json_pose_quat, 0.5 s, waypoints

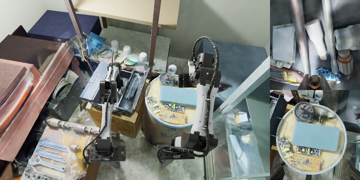R 280 -252 455, 50 -3 -87, -3 -100 1, 93. L 483 169 69, -15 5 -99, 10 -99 -6, 19. Camera -184 31 1135, 53 0 -85, -3 -100 -1
{"right": {"position": [0.280, -0.252, 0.455], "rotation": [0.010, 0.966, -0.012, 0.257], "gripper": 0.093}, "left": {"position": [0.483, 0.169, 0.069], "rotation": [0.027, -0.995, -0.054, 0.076], "gripper": 0.019}}

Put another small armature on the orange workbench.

{"left": {"position": [0.472, 0.180, 0.179], "rotation": [0.023, -0.998, -0.047, 0.043], "gripper": 0.007}}
